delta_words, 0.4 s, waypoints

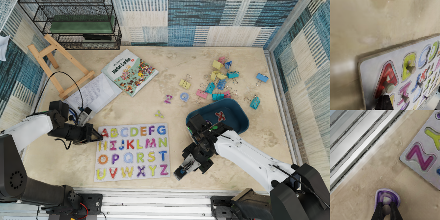R 78 742 82, -38 86 -34, -66 1 76, 8. L -281 773 207, 63 77 2, 77 -63 5, 0. Camera 791, -1 92 40, 100 1 0

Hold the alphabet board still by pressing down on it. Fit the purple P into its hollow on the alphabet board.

R left 25 up 21 away 5 tipaway 1 cw 15 close 7 L left 7 down 13 near 6 tipnear 1 tipleft 3
